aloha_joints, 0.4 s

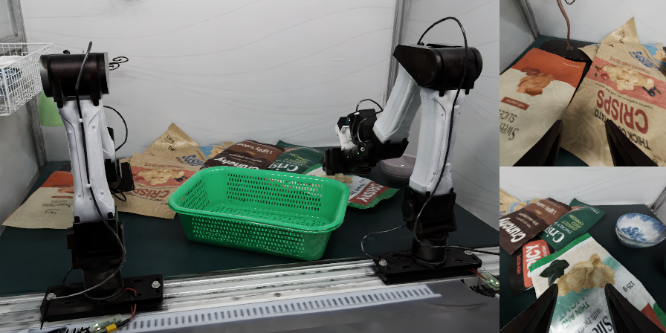R joints 6 91 26 34 1 5, 391 -262 77, 86 7 -51, 6 -100 -5, 63. L joints 4 95 25 40 1 -4, 394 330 69, 87 4 -49, 9 -99 8, 56. Camera -674 168 507, 92 -16 -36, -17 -98 0
[0.061, 1.656, 0.440, 0.700, 0.020, -0.077, 0.64, 0.111, 1.585, 0.460, 0.593, 0.023, 0.086, 0.72]

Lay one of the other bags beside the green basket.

[0.181, 1.817, 0.632, 0.694, 0.149, -0.006, 0.64, 0.237, 1.619, 0.611, 0.405, 0.046, 0.251, 0.70]
